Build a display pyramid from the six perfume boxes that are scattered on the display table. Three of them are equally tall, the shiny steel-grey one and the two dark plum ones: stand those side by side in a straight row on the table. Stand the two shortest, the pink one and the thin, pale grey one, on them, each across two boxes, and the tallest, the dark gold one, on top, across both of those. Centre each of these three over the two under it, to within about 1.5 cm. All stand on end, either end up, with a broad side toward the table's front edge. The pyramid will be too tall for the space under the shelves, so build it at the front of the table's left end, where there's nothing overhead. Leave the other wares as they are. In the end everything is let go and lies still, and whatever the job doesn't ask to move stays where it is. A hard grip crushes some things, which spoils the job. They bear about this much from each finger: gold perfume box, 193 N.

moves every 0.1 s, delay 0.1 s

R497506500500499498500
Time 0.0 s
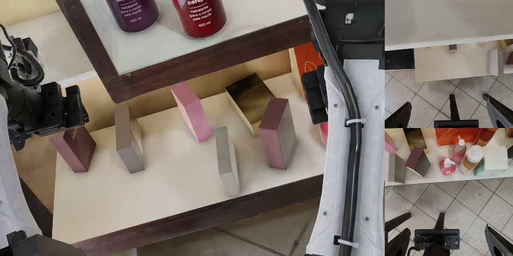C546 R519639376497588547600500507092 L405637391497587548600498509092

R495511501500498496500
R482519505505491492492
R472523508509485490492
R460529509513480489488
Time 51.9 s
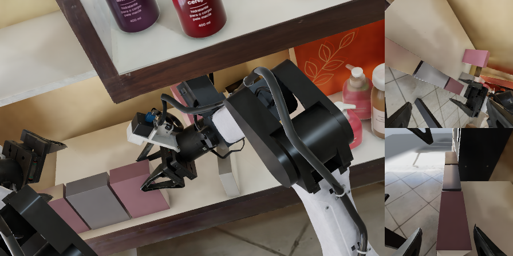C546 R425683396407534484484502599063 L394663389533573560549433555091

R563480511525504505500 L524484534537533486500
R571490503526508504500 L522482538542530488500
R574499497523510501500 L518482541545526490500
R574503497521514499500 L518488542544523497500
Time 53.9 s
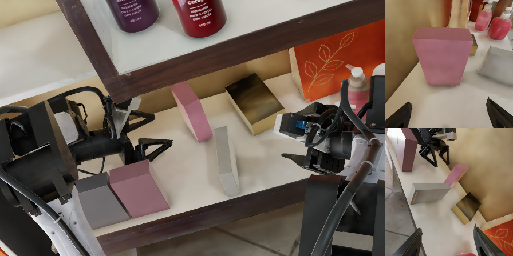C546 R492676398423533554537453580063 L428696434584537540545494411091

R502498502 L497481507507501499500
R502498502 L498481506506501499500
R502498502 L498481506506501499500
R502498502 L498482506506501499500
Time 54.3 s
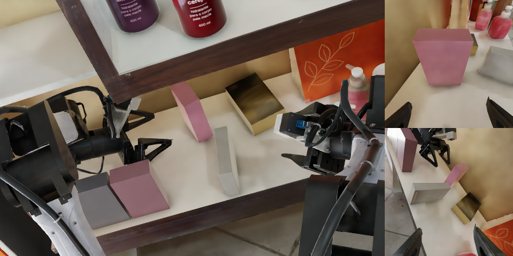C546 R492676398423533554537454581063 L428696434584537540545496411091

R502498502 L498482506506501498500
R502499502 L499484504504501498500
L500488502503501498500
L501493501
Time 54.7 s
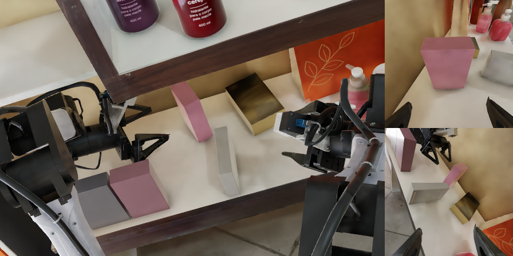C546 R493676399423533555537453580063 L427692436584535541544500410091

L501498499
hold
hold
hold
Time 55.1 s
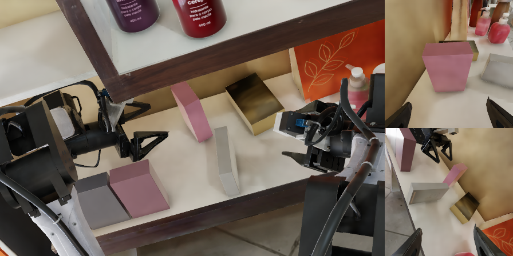C546 R493676399423533555537453580063 L427691436585533541543501410091

L505509499494498500500
L511516498488496499500
L520527501486496499500
L527537503486497499500
L531537504487498499500
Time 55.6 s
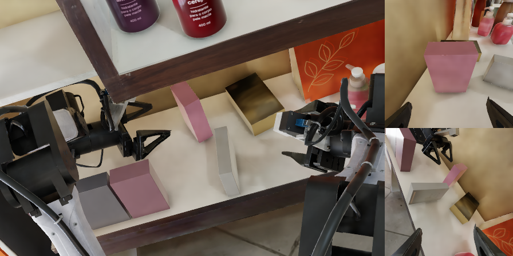C546 R493676399423533555537453580063 L429692438584534543545499411091

L528539502486498499500
L525541502485497499500
L524542502486497499500
L524541502487498499500
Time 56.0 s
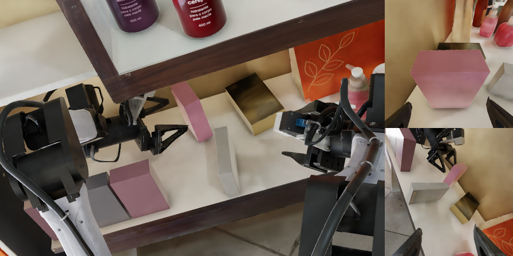C546 R493676399423533555537453580063 L437695442584534542545499411091

L524541501488498499500
L521539500490498500500
L519536498490499500500
L510518500495499501500
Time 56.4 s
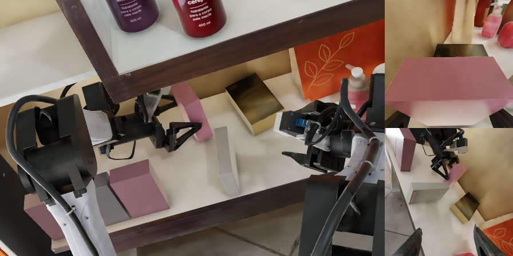C546 R493676399423533555537453580063 L444698444584534541545498410091

L503501504502500501500
L501500504
L502501503
L503502502
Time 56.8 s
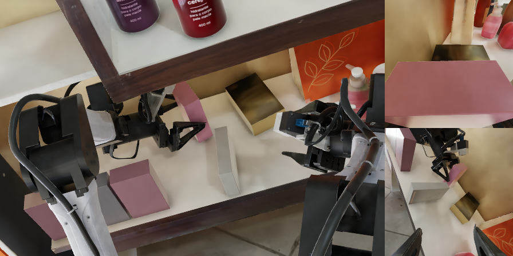C546 R493676399423533555537453580063 L445698444585534541544498410091

L503502502
L503502502
L502503501
L501503501
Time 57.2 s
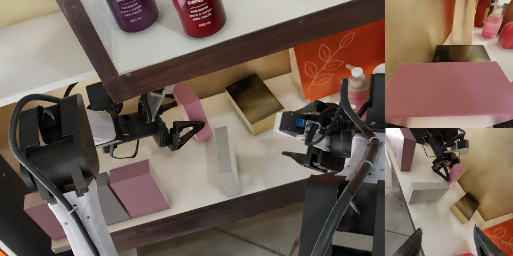C546 R493676399423533555537453580063 L445698445585533542544500410091

L501503500
L501503500
L501503500
L501503500
L501503500
L500503500
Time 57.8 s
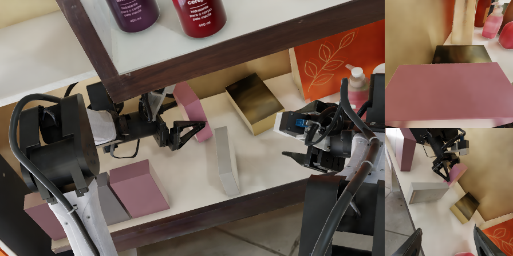C546 R493676399423533555537453580063 L445698445584534542544500410091

L500502500
L500502500
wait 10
L500501500500500500460
L500501500500500500460
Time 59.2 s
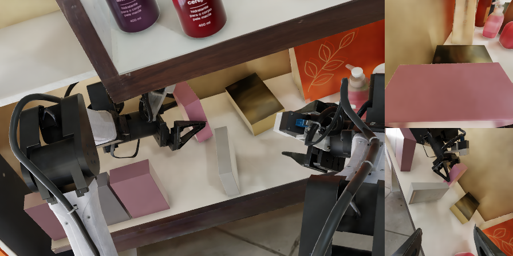C546 R493676399423533555537453580063 L445698445584534542544500410081

L500502500499500500460
L500502499499500500460
L500501500500500500460
L500501500500500500460
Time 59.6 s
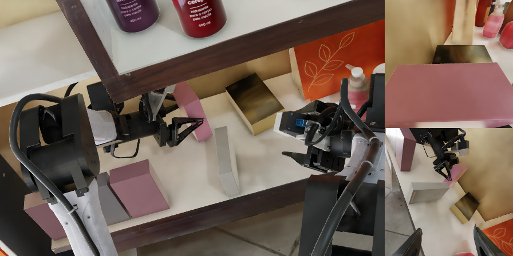C546 R493676399423533555537453580063 L445698445584534542545500410068

L501487497501501498490
L502472495502502495490
L499461490510502494490
L497451486518503494490
L490438476526502495490
L480431470529500496490
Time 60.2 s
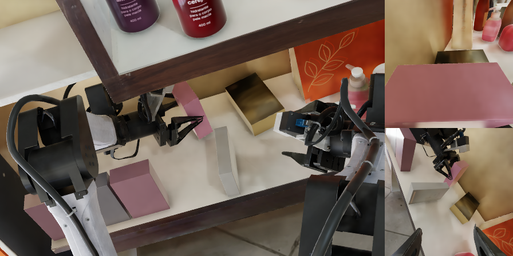C546 R493676399423533555537453580063 L445693444585527545544509411068

L471431463530497498490
L468436460530495500490
L465444458527490503490
L461450459523485505490
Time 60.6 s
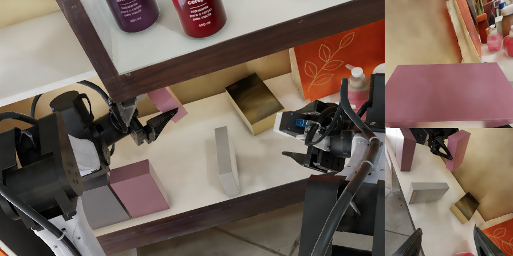C546 R493676399423533555537453580063 L435673436581508558550543424068

L453457457512477502490
L447461456505471498490
L444470458495466492490
L443479461487463486490
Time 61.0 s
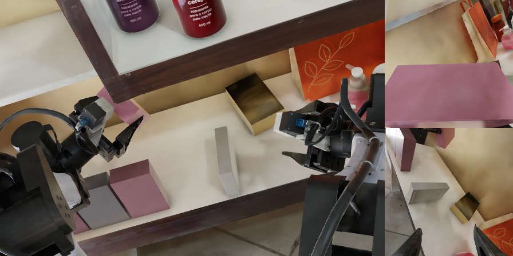C546 R493676399423533555537453580063 L420662422566501575564551443068

L444488464484461483490
L444490466486459484490
L445489467488458485490
L445488466489458485490
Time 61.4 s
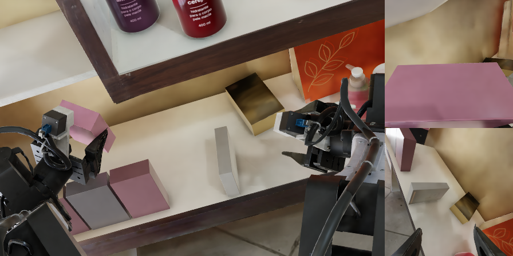C546 R493676399423533555537453580063 L403660411534511593590526464068

L450486466491461487490
L454484468493463490490
L463483474496470493490
L470481478498476496490
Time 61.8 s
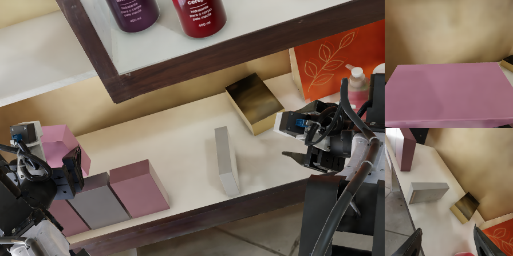C546 R493676399423533555537453580063 L390662400501527596600505498068

L478483484500483499490
L484484488501487500490
L491493491500493501490
L496503493499497501490
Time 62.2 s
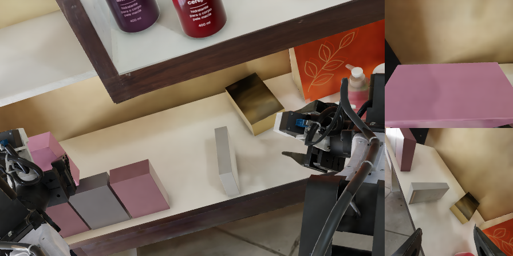C546 R493676399423533555537453580063 L385663396488534593599499513068

L497500495
L498499495
L498499495
L498499495
L498499495
L498498495
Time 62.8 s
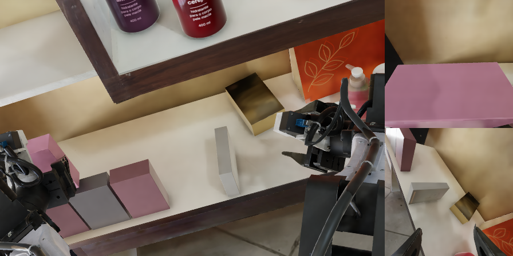C546 R493676399423533555537453580063 L385664395487535593599499514068

L499498496
L500498498
hold
hold
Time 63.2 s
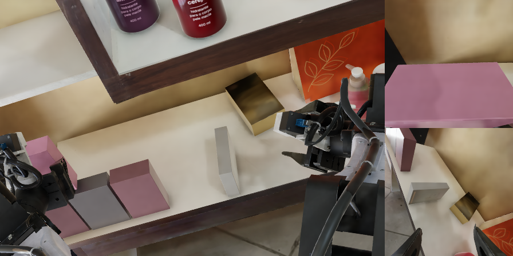C546 R493676399423533555537453580063 L384664394486534593599500515069

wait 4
L501501501501500499490
L501502501503500498490
L501504502503500498490
L501505502
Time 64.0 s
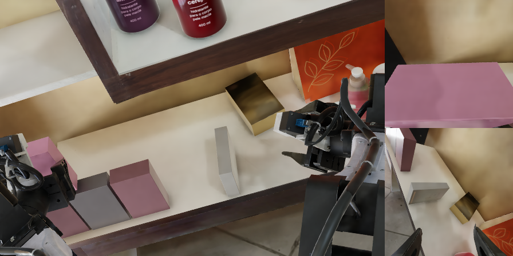C546 R493676399423533555537453580063 L384665394485533593599501515069

L502506501500500498490
L501507500499501499490
L501505500
L501503500
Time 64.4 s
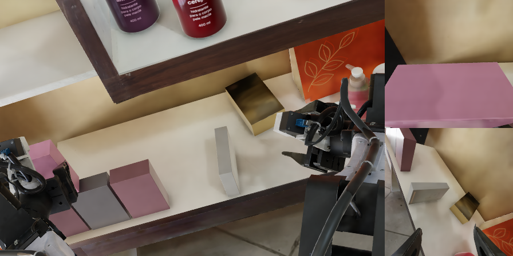C546 R493676399423533555537453580063 L384666394485533593599501516069

L501502501
L501502501
L501501501
hold
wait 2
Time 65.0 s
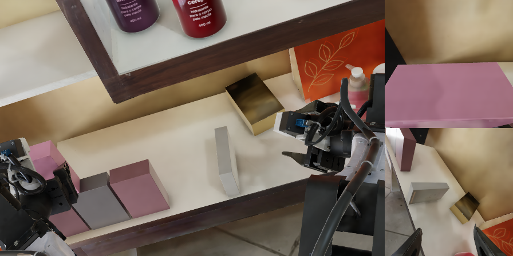C546 R493676399423533555537453580063 L384666394485533593599501515069

hold
hold
hold
hold
L500500500500500500523
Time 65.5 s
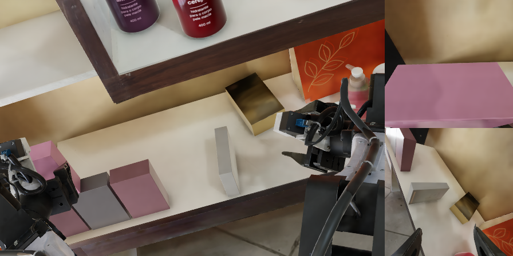C546 R493676399423533555537453580063 L384667394486533593599500515069

L500500500500500500523
L500500500500500500520
hold
hold
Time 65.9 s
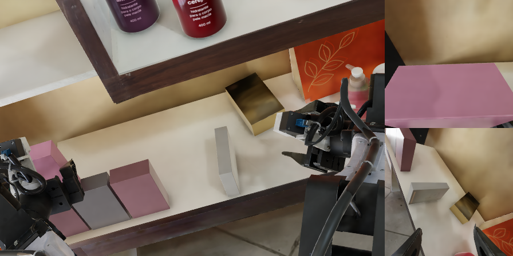C546 R493676399423533555537453580063 L385666394486532594599500514090

hold
L503495495500502501500
L507490490501504502500
L509480480502504504500
L509470474503504507500
L495474468499490509500
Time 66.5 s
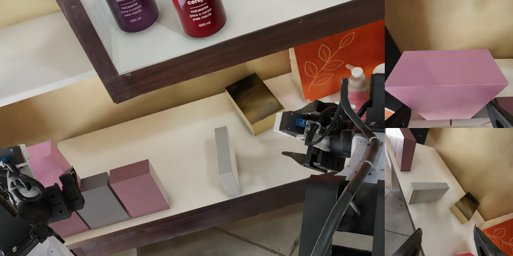C546 R493676399423533555537453580063 L385666389487535593599499514090

L483481466494476511500
L497504475490476510496
L511522483487480509500
L526531492488489506487
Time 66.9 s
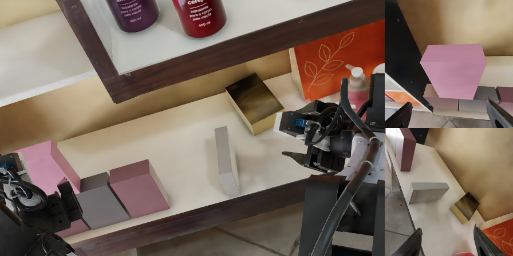C546 R493676399423533555537453580063 L388662380471536589596511526089

L529537495488492503489
L528531498491494503484
L528528499493496503489
L527527500495495501488
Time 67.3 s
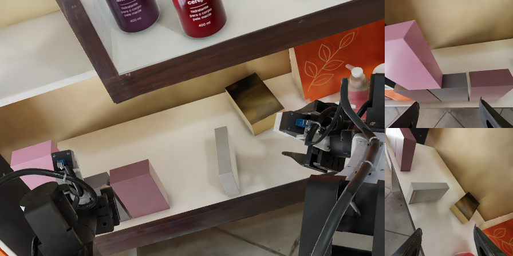C546 R493676399423533555537453580063 L404671382476543587597518517069

L528526503497495500492
L530524503500494498500
L531525504502492497500
L535524502505490494500
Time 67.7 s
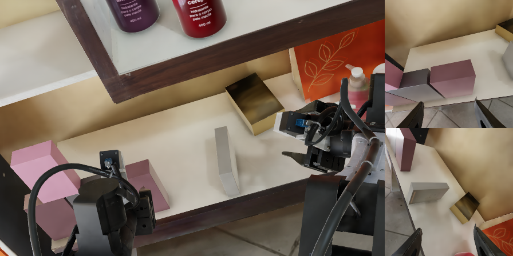C546 R493676399423533555537453580063 L421678384486546588598518507060

L538523501507489492500
L542523498509489492500
L544523496511490492500
L544517495512491491500
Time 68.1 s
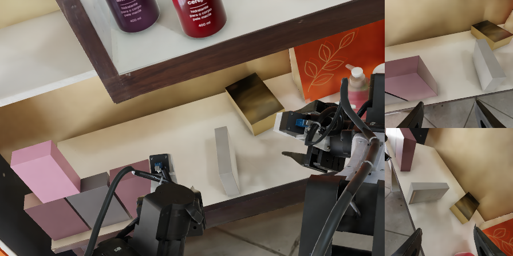C546 R493676399423533555537453580063 L442687385493544590599510503060

L542509496513492490500
L533505496512493492500
L528501497512494492500
L518498498510495494500
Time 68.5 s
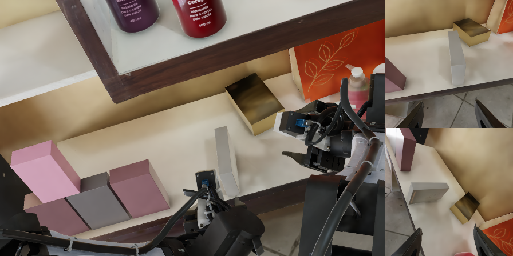C546 R493676399423533555537453580063 L457695382496539592600505503060

L511497499508495496500
L504494501505496497500
L501494503503498498500
L500492503503498498500
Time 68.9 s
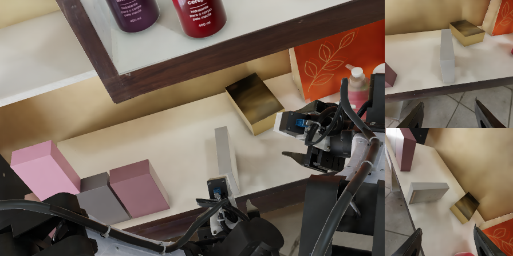C546 R493676399423533555537453580063 L461697382496536593600502504060

L501493501503499499500
L500494501
L500494501
L499495501
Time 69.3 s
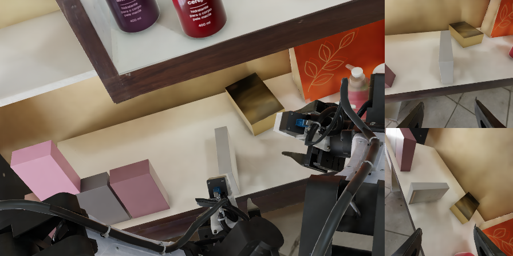C546 R493676399423533555537453580063 L462697382496536593600501504060

L499495501
L499495501
L499496500
L499496500
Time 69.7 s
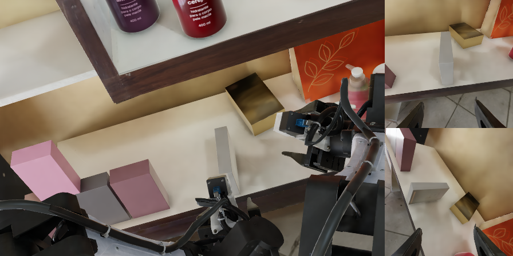C546 R493676399423533555537453580063 L461696382496535594600501504060

L499498500
L500499501
hold
hold
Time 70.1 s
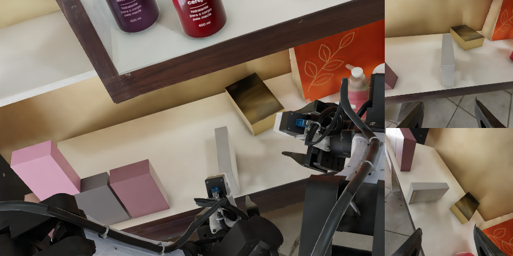C546 R493676399423533555537453580063 L461695382495534594600501505060

L498509500497502504500
L495518501494504509500
L494523510494505509500
L494527519493505508500
L495527527493505508500
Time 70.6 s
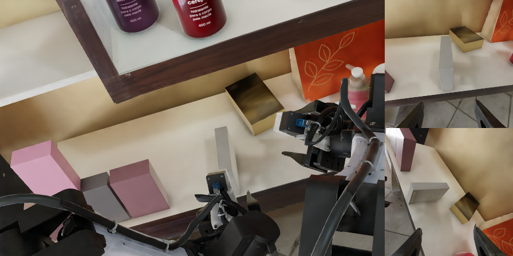C546 R493676399423533555537453580063 L462696386495532594600499505060

L499525532493505506500
L499526532493505506500
L500525533495504504500
L500521526496503503500
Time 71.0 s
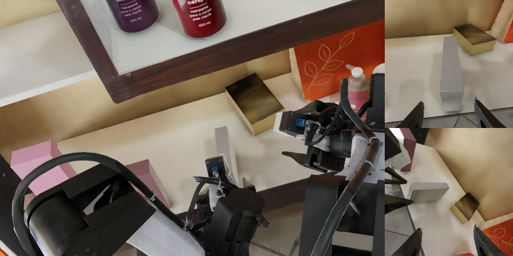C546 R493676399423533555537453580063 L459701397493534594600501507060

L499519518495503503500
L503507512498503500500
L506497510500503497500
L506497506500503498500
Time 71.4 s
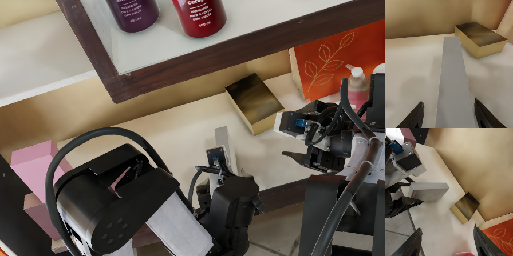C546 R493676399423533555537453580063 L459704403492534594600503508060

L505500503499503498500
L504501502499503499500
L504501502499503498500
L503501502499503499500
L503501502499503498500
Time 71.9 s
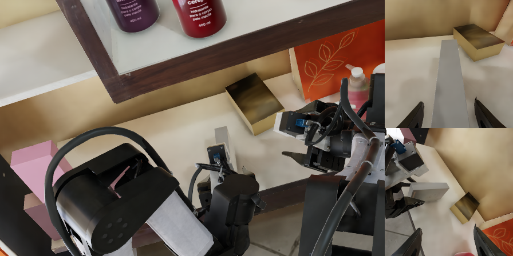C546 R493676399423533555537453580063 L459703404492534594600502507060

L503501501
L502500501
hold
hold
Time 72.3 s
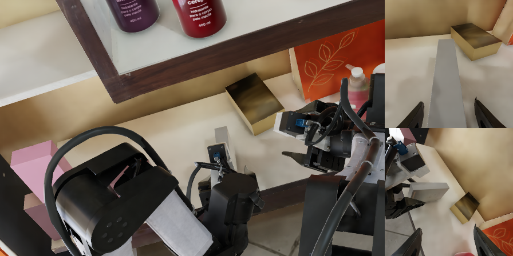C546 R493676399423533555537453580063 L460704404495535594600501505060

hold
hold
hold
hold
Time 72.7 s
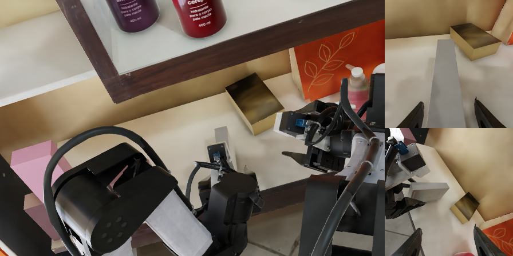C546 R493676399423533555537453580063 L460704405496535594600501504060

hold
hold
L500500499500499501460
L499501499500499501460
L499500499500499501461
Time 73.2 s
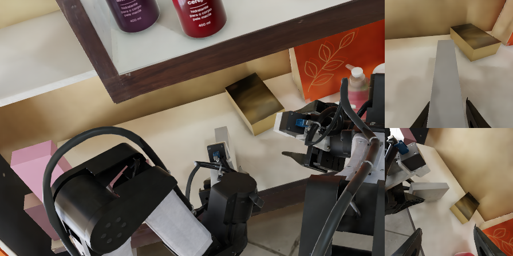C546 R493676399423533555537453580063 L460703405495535594600501505031

L500501499500499500476
L500501499500499500477
L500500500500499500477
L504495501500500495490
L509489501500501490490
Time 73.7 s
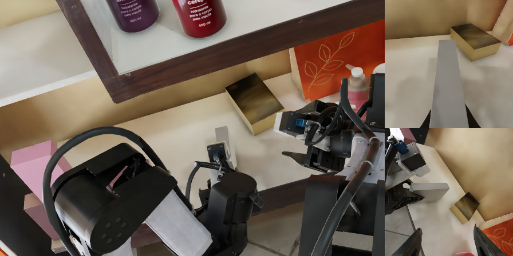C546 R493676399423533555537453580063 L460703405495535594600501505024

R494505496500498502500 L509489497496503478490
R489511492499495505500 L508490494493505468490
R482513494502492505500 L507484494490505458490
R475513496505489504500 L503485492488504455490
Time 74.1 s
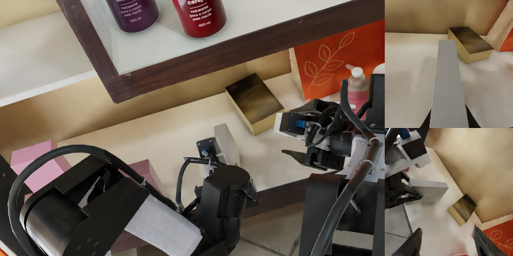C546 R492676400422530555535449578063 L461700404503540592599483505024

R470510499509487503500 L507473496489504450490
R467510499511486502500 L512463500490504448490
R467513499511487502500 L512461497488504448490
R469514500510489501500 L512457497487504448490
